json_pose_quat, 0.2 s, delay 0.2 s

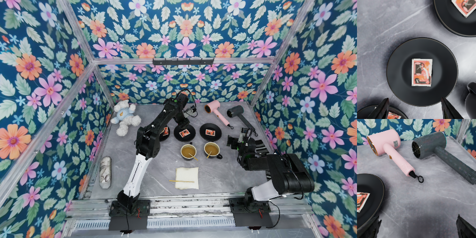R 369 -323 80, 91 -10 -41, -12 -99 -3, 96. L 457 21 115, 17 -25 -95, -85 -53 -2, 62. Camera -126 67 876, 64 -2 -77, -2 -100 0
{"right": {"position": [0.369, -0.323, 0.080], "rotation": [0.019, 0.838, -0.061, 0.543], "gripper": 0.096}, "left": {"position": [0.457, 0.021, 0.115], "rotation": [0.068, 0.862, -0.482, 0.140], "gripper": 0.062}}

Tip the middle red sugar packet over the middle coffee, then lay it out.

{"left": {"position": [0.452, 0.015, 0.078], "rotation": [0.057, 0.866, -0.487, 0.096], "gripper": 0.063}}
